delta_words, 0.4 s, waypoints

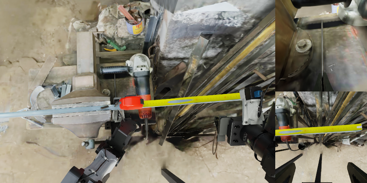R 285 595 65, -4 88 47, 100 2 4, 92. L -68 882 147, -13 54 83, 99 12 7, 4. Camera 896, 2 97 24, 100 -2 0

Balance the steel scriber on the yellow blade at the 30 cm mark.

R right 0 L right 17 up 19 near 86 cw 1 tipright 1 close 4
